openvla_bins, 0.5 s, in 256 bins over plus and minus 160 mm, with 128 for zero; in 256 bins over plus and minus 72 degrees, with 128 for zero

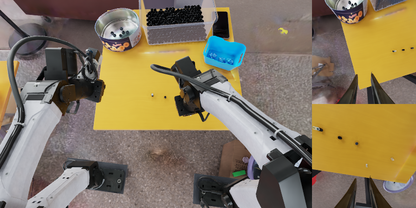R 116 15 658, 5 21 98, 97 -24 0, 25. L -191 -61 625, 18 -17 97, 95 27 -13, 26. Camera 713, -4 -33 -94

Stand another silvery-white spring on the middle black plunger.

138 137 152 99 135 127 73 128 128 128 128 128 128 71
